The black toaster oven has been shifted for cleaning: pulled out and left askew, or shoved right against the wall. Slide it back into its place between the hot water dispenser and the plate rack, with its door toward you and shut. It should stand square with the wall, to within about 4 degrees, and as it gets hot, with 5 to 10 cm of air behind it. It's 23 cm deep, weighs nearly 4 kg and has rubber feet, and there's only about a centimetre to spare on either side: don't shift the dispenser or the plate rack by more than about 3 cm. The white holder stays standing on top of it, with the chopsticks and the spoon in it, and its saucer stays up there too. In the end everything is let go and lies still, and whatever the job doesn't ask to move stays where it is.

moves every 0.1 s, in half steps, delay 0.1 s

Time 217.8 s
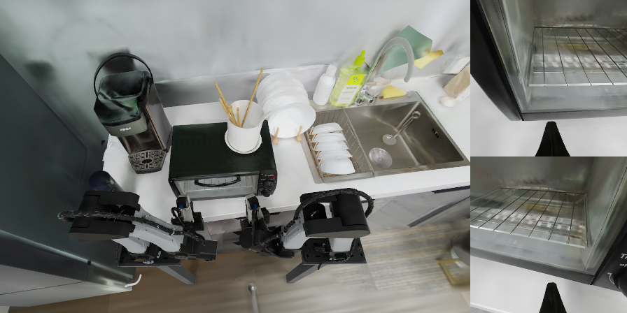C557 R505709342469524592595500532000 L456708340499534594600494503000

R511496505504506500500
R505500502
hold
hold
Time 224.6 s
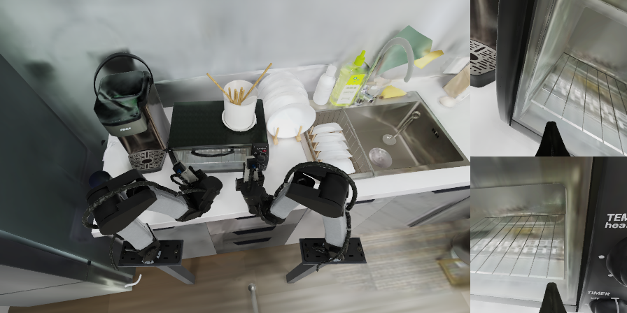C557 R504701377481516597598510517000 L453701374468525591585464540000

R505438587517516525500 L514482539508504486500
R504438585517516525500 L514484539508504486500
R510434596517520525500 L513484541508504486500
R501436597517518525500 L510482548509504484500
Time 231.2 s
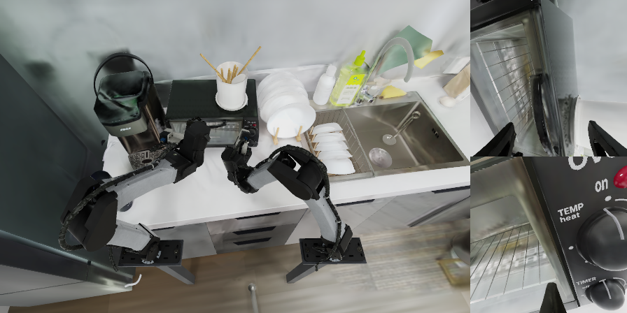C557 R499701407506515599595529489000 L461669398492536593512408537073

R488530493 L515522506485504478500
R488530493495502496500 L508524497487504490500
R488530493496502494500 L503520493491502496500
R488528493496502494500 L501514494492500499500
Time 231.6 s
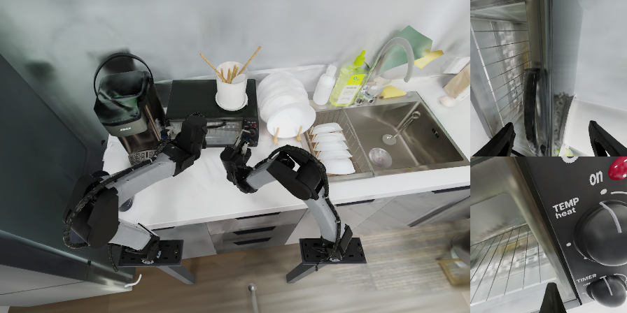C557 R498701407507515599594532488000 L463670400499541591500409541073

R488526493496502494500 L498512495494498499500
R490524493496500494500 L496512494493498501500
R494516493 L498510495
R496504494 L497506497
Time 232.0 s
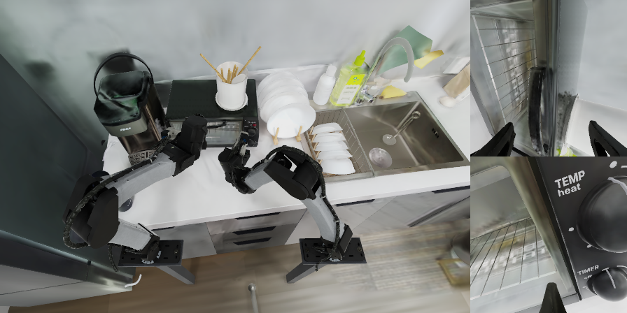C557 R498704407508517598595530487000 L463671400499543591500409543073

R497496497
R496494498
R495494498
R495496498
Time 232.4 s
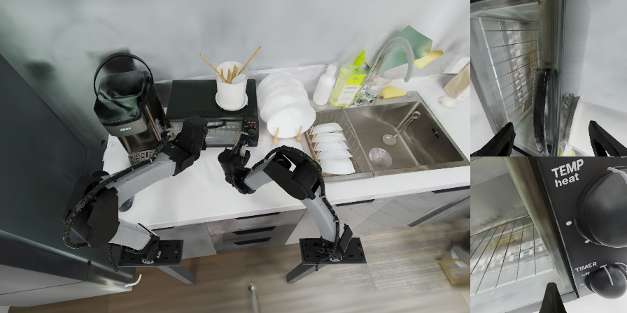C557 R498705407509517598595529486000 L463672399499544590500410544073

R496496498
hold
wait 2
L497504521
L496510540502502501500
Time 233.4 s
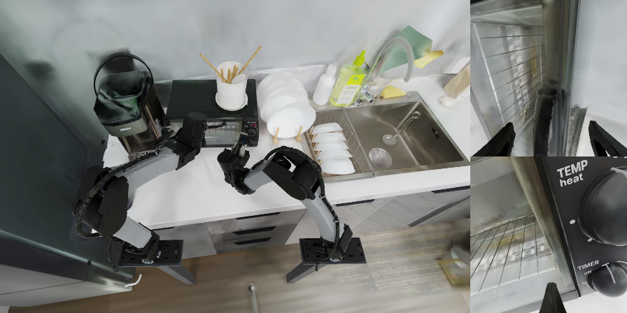C557 R497705406509517598595529487000 L461676406497546589500411546073

L508490517505506498484
L505490513505504498487
L503492508504504500479
L504494506504504500485
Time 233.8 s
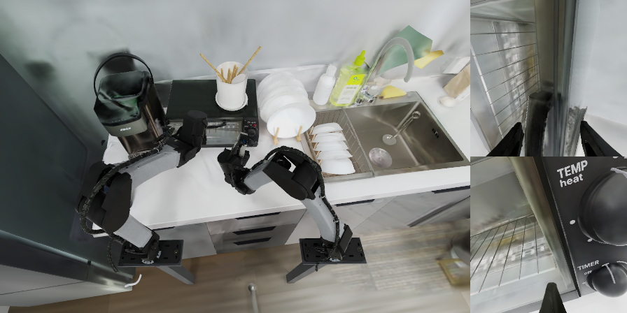C557 R497705406509517598595529487000 L462676408498545589499411545054

L503492503504504500478
L503494503504504500485
L502490505505502498463
L502488505505502498465
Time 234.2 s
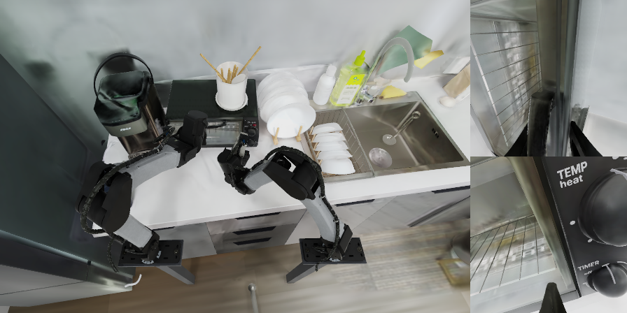C557 R497705406509517598595529487000 L462676408499546589501411546036

L502488505505502498465
L502488505505502498465
L500488504505502498490
L500488504505502498490
L502488505505502498490
L502488505505502498490
L502488505505502498490
L502488505505502498490
L508486497503504497490
L513480486501506498490
L516472483501506498490
L518464479501508498490
L519462478502506496490
L521462472502506496490
L523462468502504496490
L525464463502502496490
L525464463
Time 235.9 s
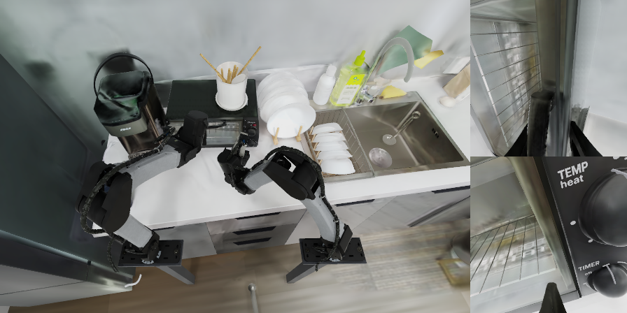C557 R497705406509517598595529487000 L462676407498546589501411546036

L528464462501502494490
L529462458501502492490
L529462458501502492490
L530460456502502490490
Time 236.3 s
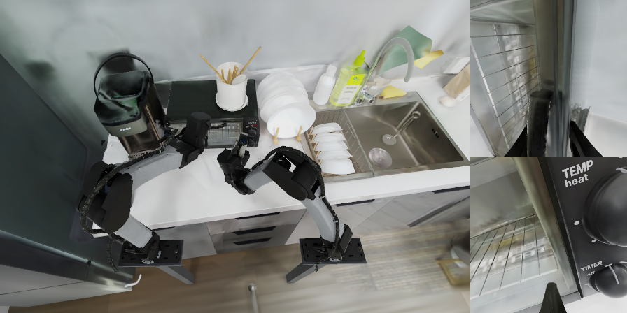C557 R497705406509517598595529486000 L463676406494546589502411546035

L532460457502502490490
L531460459502504490490
L529458463503506488490
L528458466503508488490
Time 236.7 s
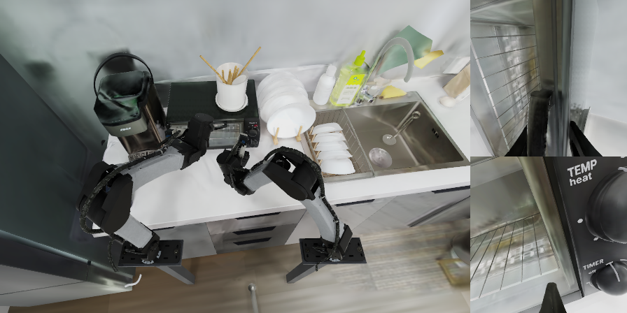C557 R498705405510516598595528485000 L463676405492545589501411546035

R498500504 L528458466503508488490
R498500504 L500500500500500500490
R497500503
R498500504 L503500499
R498500504
hold
hold
R497500503
R497500503
hold
R498500504
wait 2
R510478522505502509500 L505490498501502498490
R524454539511508516500 L507478499503502497490
R529442548513512519500 L510470498504502495490
R538424558517514525500 L511464496507504494490
R545406568522516529500 L512458497507504494490
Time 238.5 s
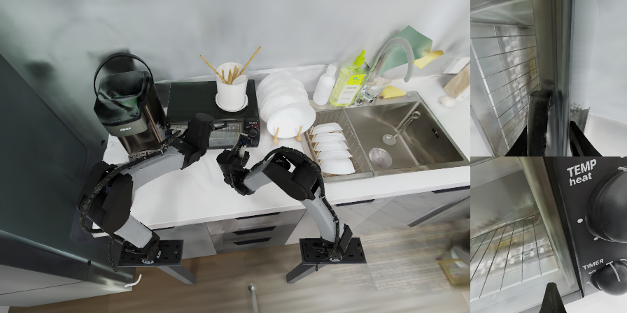C557 R498705406510516598595529485000 L463676405492546589501411546035

R546404568522516529500 L513458495510504493490
R550394574526518531500 L515456496510504493490
R556386581527518534500 L515454496510504491490
R554386581527518534500 L515454496510504493490
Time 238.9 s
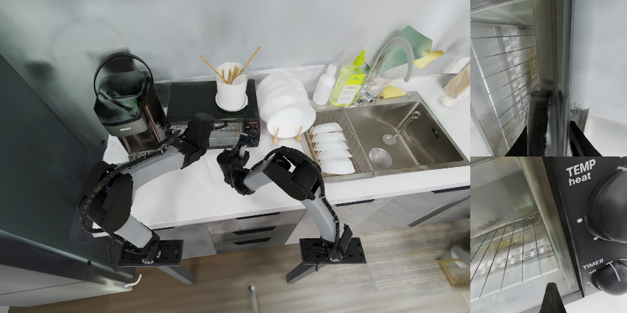C557 R498704406510516598595529486000 L463676405491546589501411546035

R553386578527518534500 L515456496510504493490
R552386575527518534500 L512456492511504496490
R551386573527520534500 L510458491511504496490
R551386573527520534500 L510460491511504496490
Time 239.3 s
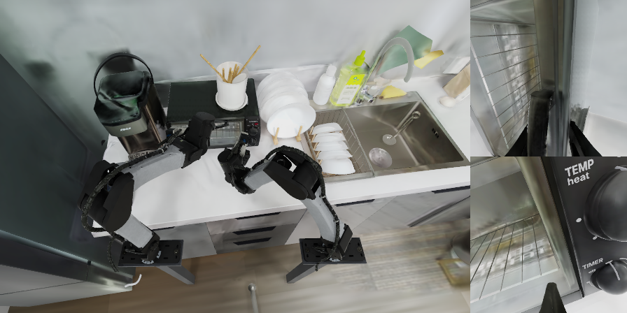C557 R498704407509517598595529486000 L464676406492546589500411546035

R551384573528520532500 L510460491511504496490
R551384573528520532500 L511460490511504496490
R551384573528520532500 L510462491511504496490
R551384573527520534500 L510462491511504496490
R551384573527520534500 L510464491511504496490
R551384573527520534500 L510464491511504496490
R551384573528520532500 L510464491511504496490
R551382573528520532500 L510464491511504496490
R500500500500500500500 L500500500500500500490
hold
R505496502
R505494502
R506494501
R506494501
R511478520505502509500 L512476503507504494490
R514460539509502515500 L524456506512508488490
R518446549513502521500 L529442508515508485490
R520432559516502524500 L534428508521510483490
R520424563517500527500 L536426512521510481490
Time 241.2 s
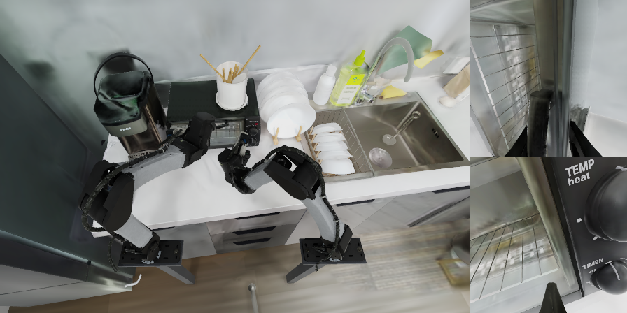C557 R498704407509517598595529486000 L464676406491546589500411546035

R520418570517498527500 L538424512522508479490
R521414572517496527500 L542426514522506479490
R521412572519494526500 L544428515522504479490
R519410572519492526500 L542430514521504481490
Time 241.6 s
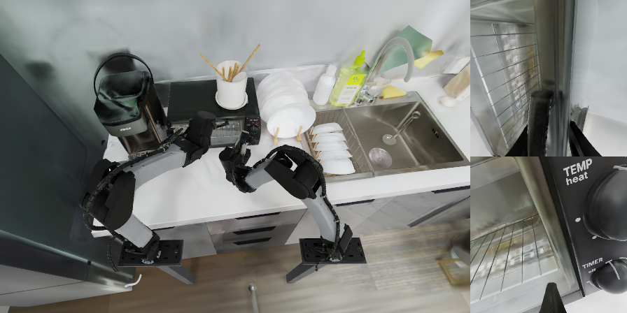C557 R499704408508517598594530487000 L464676406491545589499411546035

R524400580521492527500 L543430517521504481490
R519402576520488524500 L545432517522504479490
R517402571520488524500 L544436515521504481490
R512404558522492525500 L539438506519506482490
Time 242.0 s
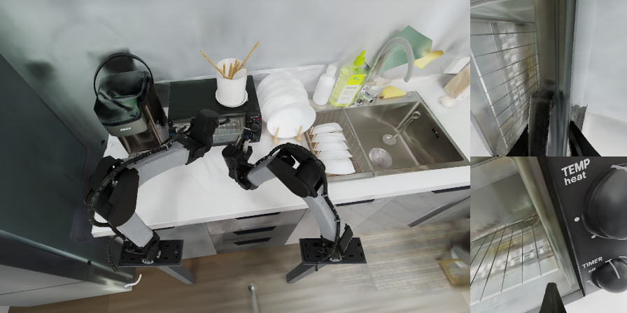C557 R500704411505518598595531489000 L466675408489544589497410544034

R510404552522496525500 L536438503518506484490
R509404550522498525500 L534440502518508484490
R509404550522498525500 L534440502518508484490
R500500500500500500500 L500500500500500500490
hold
R502496501
R504496500 L503498499
R505496498 L504498500
R504496500 L504498500
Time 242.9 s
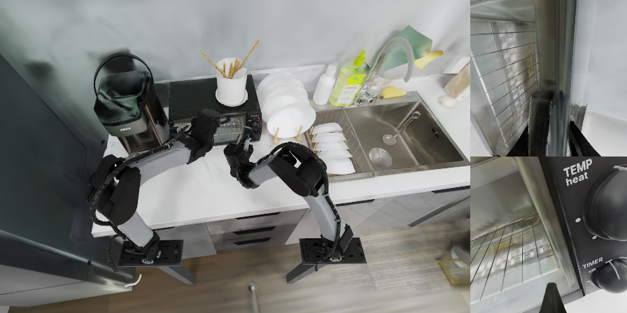C557 R500704412504519598595530490000 L466675409488544589496410544034

R504496500 L502496501
R504496500 L502496501
R503496499 L502496501
R504496500 L502496501
R504496500 L502496501
R504496500
R503496499 L502496501
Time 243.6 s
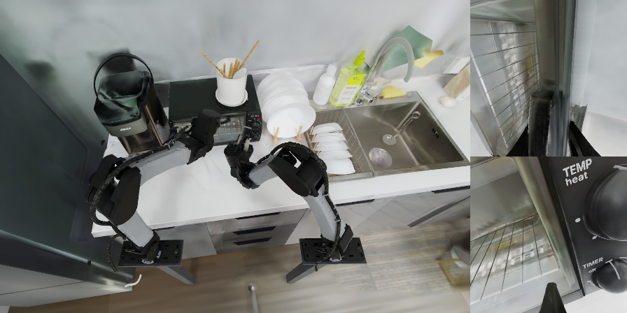C557 R500704412503519598595531491000 L466675409488544589497410544034

R503496499 L502496501
R503496499
R503496499
R504496500
R503496499
R503496499
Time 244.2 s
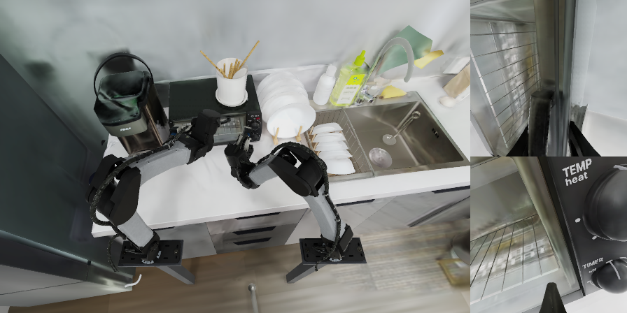C557 R500704412503519598595531491000 L466675409488544589497410544034

hold
hold
hold
hold
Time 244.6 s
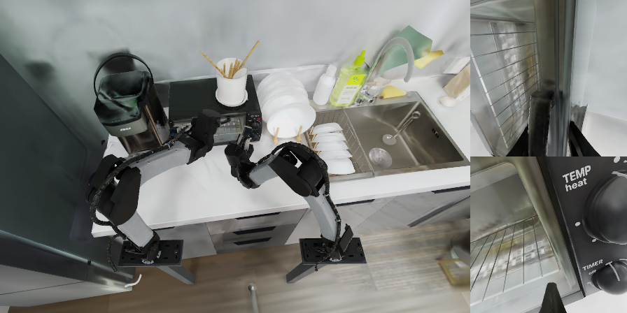C557 R500703412503518598595531491000 L466675409488544589497410544034

hold
R502500496 L503500499501500498525
R502500495 L503504499501500498525
R504496480500502500514 L505498485501500498523
R503486469502502501508 L493494471
R507484433502502501524 L491484437501492507500
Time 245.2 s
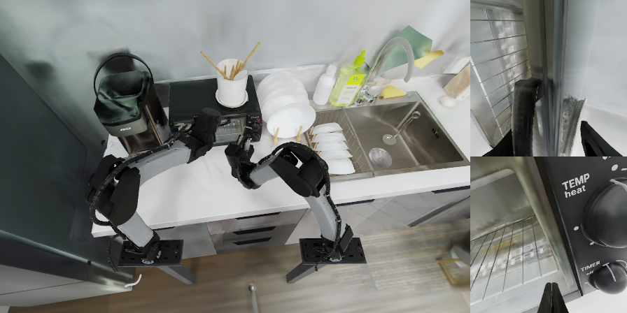C557 R501703411504519598595530491006 L469674408494545589494411545058

R508482407500500500516 L487476411500490509500
R504482397500498500529 L480470402502488510500
R503480403501500503518 L471468407504484511500
R506490433500504500516 L456500431499480517500
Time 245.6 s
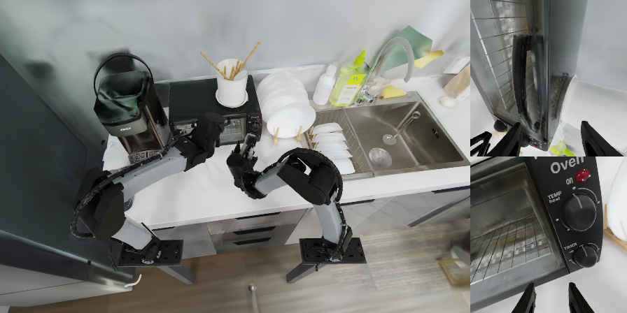C557 R503698398502518598595531492039 L475664397501543590492410543058

R508504451499504497507 L454532451492478523500
R508514473498504495500 L454546471491478525500
R505520483497502492500 L455544483494480524500
R501516487496502494500 L456536490497482521500
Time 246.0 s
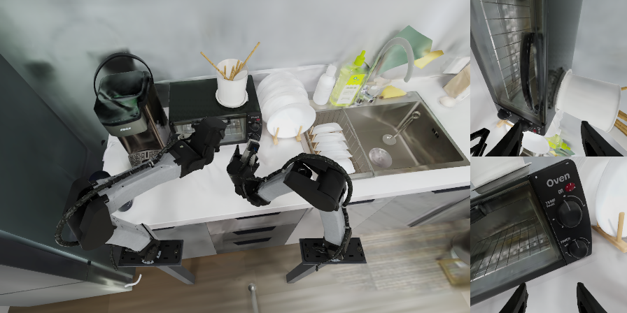C557 R504696391503517599594533491050 L475662390500544590491410543058

R497514488496500494500 L458532492498482519500
R496514489496500494500 L459532493498484519500
R496514489496498494500 L461530494500484520500
R495512491 L466526494501486518500
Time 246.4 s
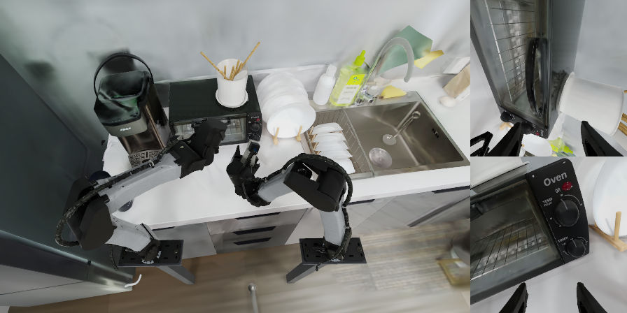C557 R504696391504517598594533491050 L473664389497545589492411544058

R498510495 L473514497501488513500
R501508498 L480504500502490510500
R501506498 L488498501502494505500
R500504500 L495498502
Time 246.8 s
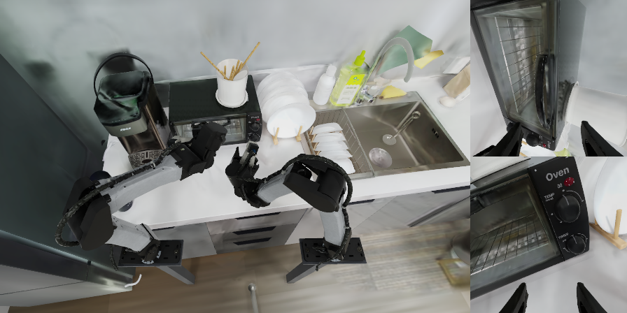C557 R504697390503518598595531491050 L470666389490544589495410544058

R500504500
hold
hold
hold
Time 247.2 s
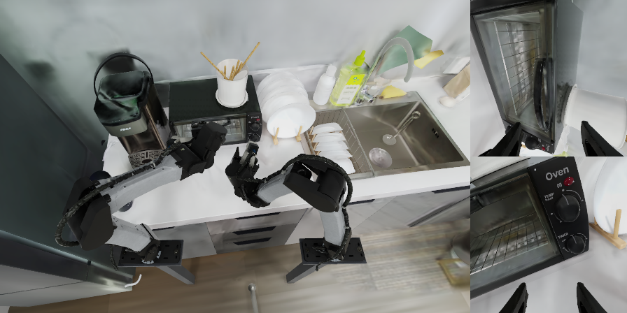C557 R504697390504518598595531491050 L469666389489544589496410544058

hold
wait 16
R497498516502500501480
R494496534502500501480
R489490561502500501471
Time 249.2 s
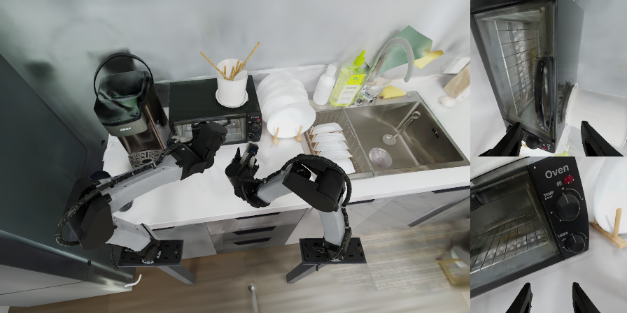C557 R504698390504519598595531491036 L469666389489544589496410544058

R484480587502500501481
R485476570501498503490
R485480563500496500487
R485486559499494497488
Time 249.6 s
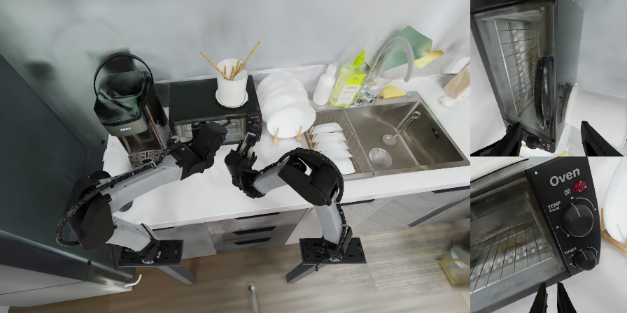C557 R503697400506517598594533489007 L469666389489544589496410544058

R482488560497494497500
R490490559498496495500
R491492544498496495500
R490492537498496495500
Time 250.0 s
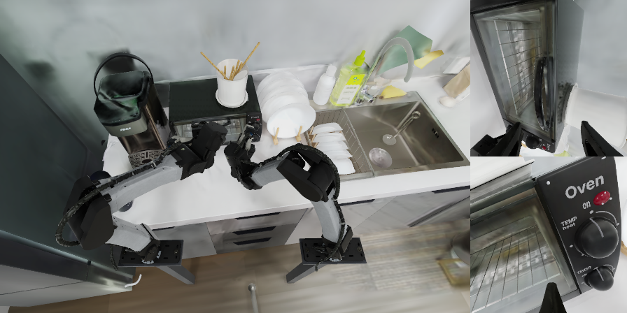C557 R501695408505517598594533489000 L469666389489544589496410544058

R492492529498496495500
R494490528497496497500
R497492523
R496494518
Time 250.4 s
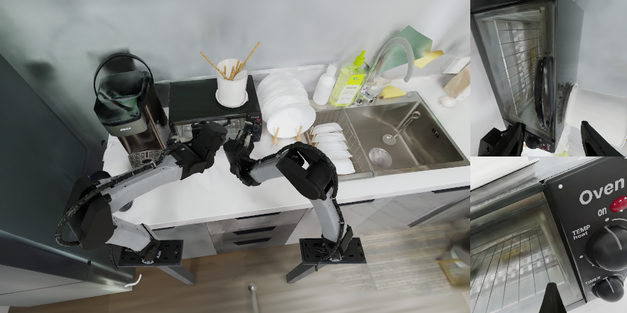C557 R500695411505517598594533490000 L469666389489544589496410544058

R499496502
R500500485
R506500457499498497520
R511498435499498497520
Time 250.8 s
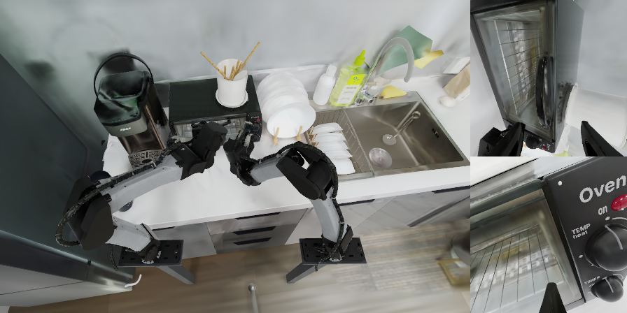C557 R501696410505519598595531490002 L469666389489544589496410544058

R507480429503498503515
R504454441509500510521
R509444456511504514520
R511452465510506513511
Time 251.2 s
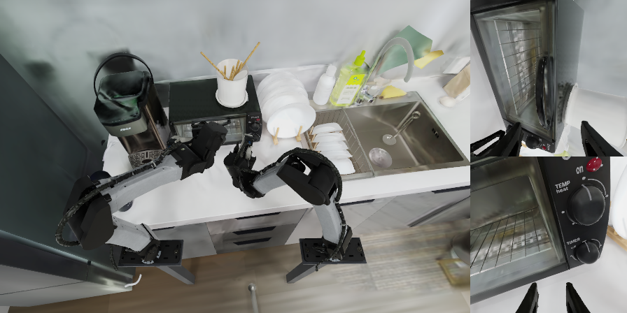C557 R502701398503522598596526492034 L469666389489544589496410544058

R509460469507506510500
R507462475507504510500
R507464479505504509500
R508466482505504509510
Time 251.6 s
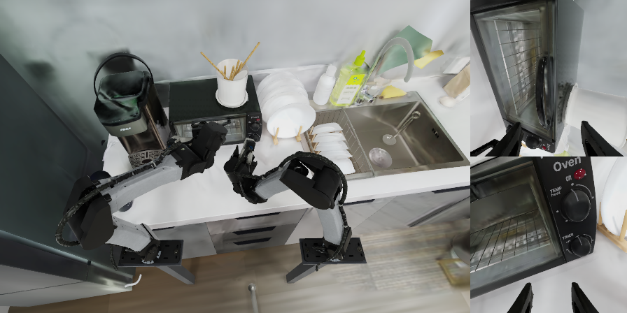C557 R502699393503520598596527491040 L469666389489544589496410544058

R507468484505504509510
R508470482504502506506
R508472482504502506500
R506470487504502506500
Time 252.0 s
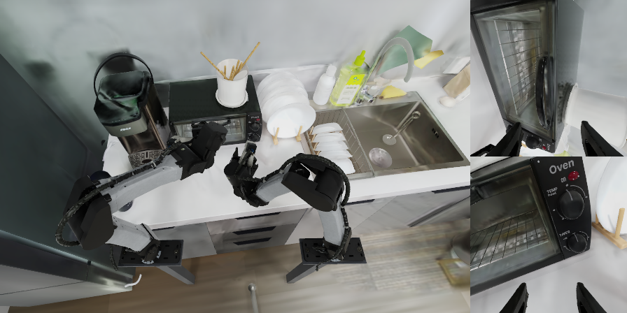C557 R503699390503520598596528491049 L469666389489544589496410544058

R502470495504502506500
R503470499504502506500
R504470500504502506500
R503470499504502506500
R503472499504502506500
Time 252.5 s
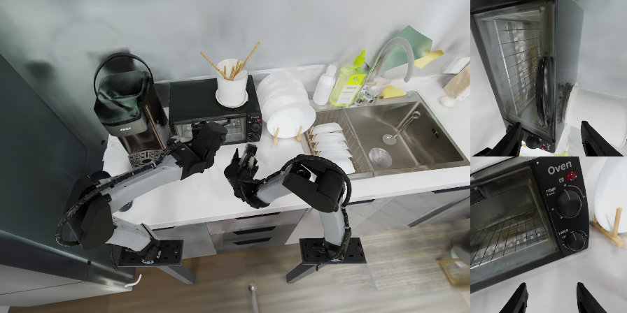C557 R503698389503519598595528491049 L469666389489544589496410544058

R502476501
R502488501
hold
hold
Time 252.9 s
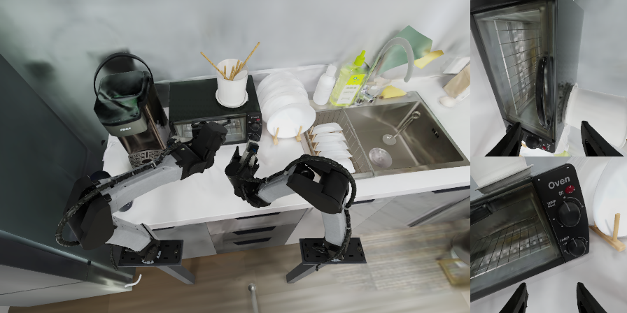C557 R504695389504518598594531491049 L469666389489544589496410544058

hold
R495500526498500499485
R489498554498500499485
R481496583500500500479
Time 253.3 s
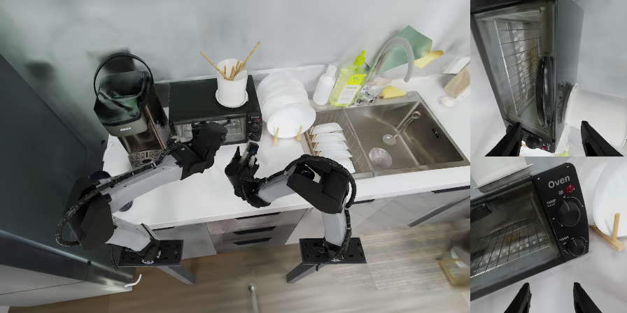C557 R503694390504518598594531491039 L469666389489544589496410544058

R479504607499498497487
R481520599497494492491
R478524584495492491500
R478518565495492491500
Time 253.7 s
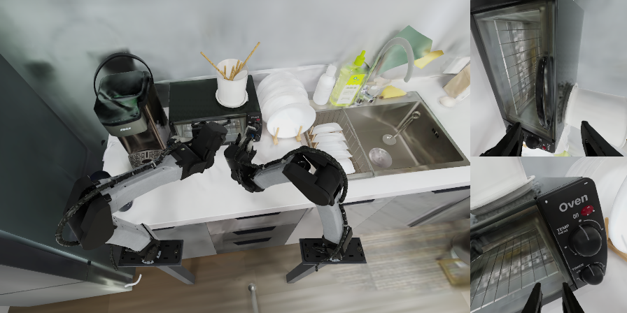C557 R502691404507516598593534488021 L469666389489544589496410544058

R479512552494492493500
R483512543494492493500
R488512538495494491500
R489518530495494491500
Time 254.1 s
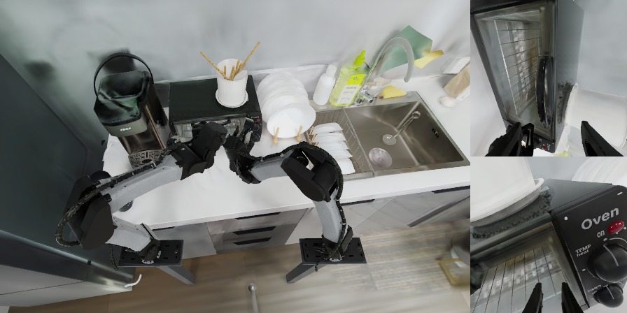C557 R500689411506516598593534489021 L469666389489544589496410544058

R492518527496496494500
R492518527497494497500
R492518527497494497500
R496526505497494497500
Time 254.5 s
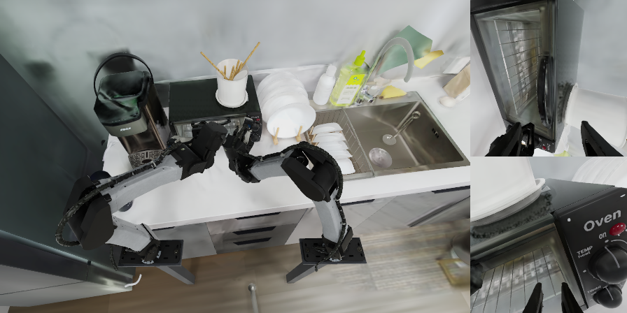C557 R500689411506517598594532488021 L469666389489544589496410544058

R498534484497494497500
R503538443497494497512
R509536406499496497512
R507516394501496503519
R505488404507500510513
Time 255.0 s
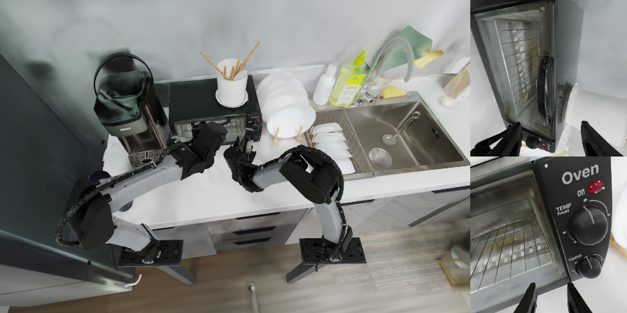C557 R502698401504522598596525490035 L469666389489544589496410544058

R509478439510504513517
R513484460508506512511
R510492482505506509506
R505494493504504506500
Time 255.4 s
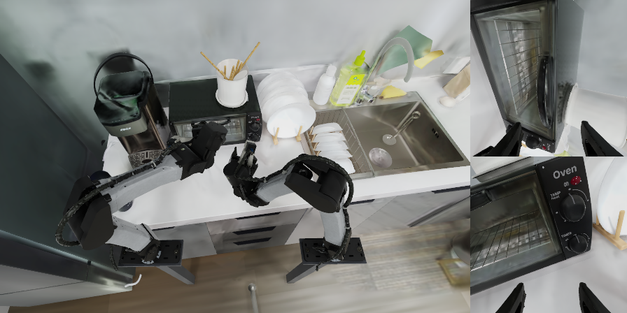C557 R503697389503520598596528491054 L469666389489544589496410544058

R502492501504502506500
R500492500504502506500
R500492500504502506500
R500494500
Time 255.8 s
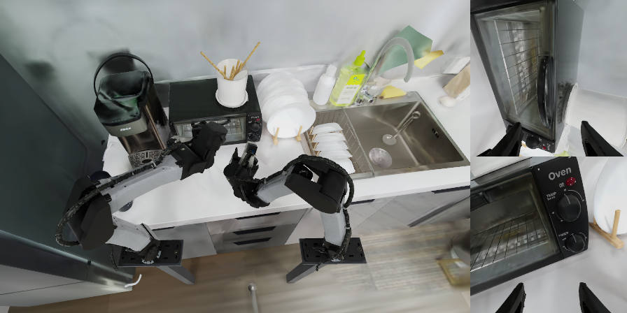C557 R503697389504519598595529490054 L469666389489544589496410544058

R499496502
R498498499
hold
hold
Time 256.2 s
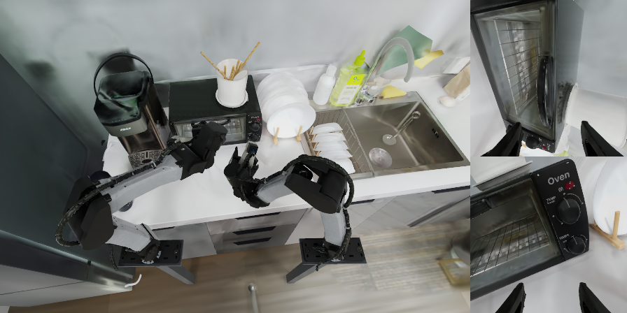C557 R503696389504518598594531490054 L469666389489544589496410544058

hold
hold
hold
hold
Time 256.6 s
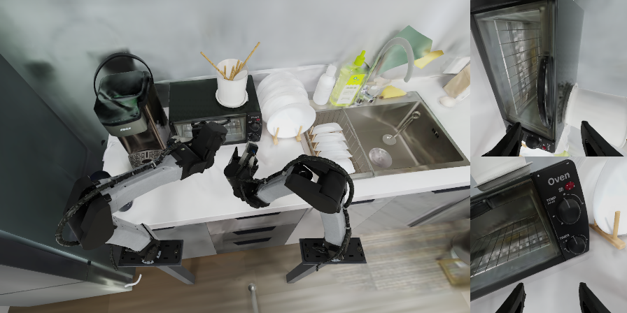C557 R503696389504518598594532490054 L469666389489544589496410544058

hold
hold
hold
hold
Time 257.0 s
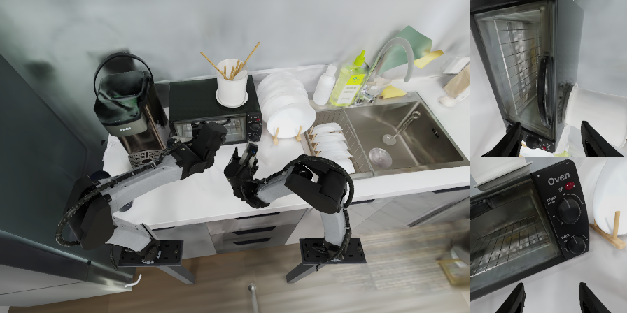C557 R503696389504518598594532490054 L469666389489544589496410544058

hold
hold
hold
hold
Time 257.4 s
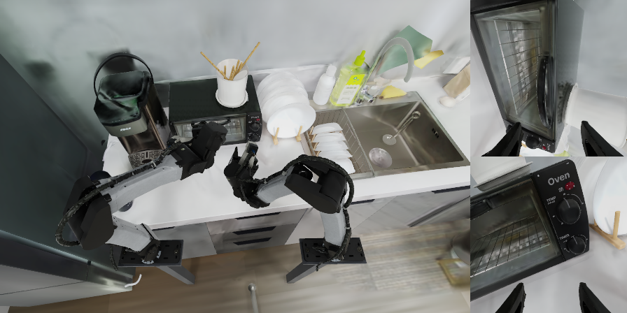C557 R503696389504518598594532490054 L469666389489544589496410544058

done
